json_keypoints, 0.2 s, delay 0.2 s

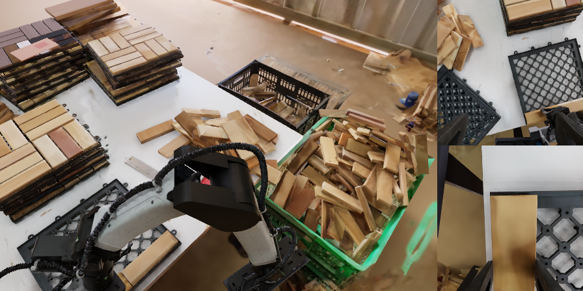R 150 129 40, -8 31 -95, 97 23 -1, 44. L 275 266 303, 45 -3 -89, -2 -100 2, 94. Camera -124 -1 727, 55 -37 -74, -55 -83 0
{"right": {"points": [160.0, 92.5, 153.4, 118.9, 121.8, 40.0, 181.2, 136.6, 39.3]}, "left": {"points": [220.9, 269.3, 410.6, 273.6, 208.7, 304.7, 275.8, 322.6, 301.9]}}

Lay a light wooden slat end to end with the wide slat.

{"right": {"points": [160.3, 93.0, 153.2, 123.4, 123.6, 39.7, 177.6, 136.5, 39.2]}, "left": {"points": [220.8, 269.2, 410.6, 273.5, 208.6, 304.8, 275.7, 322.5, 302.0]}}
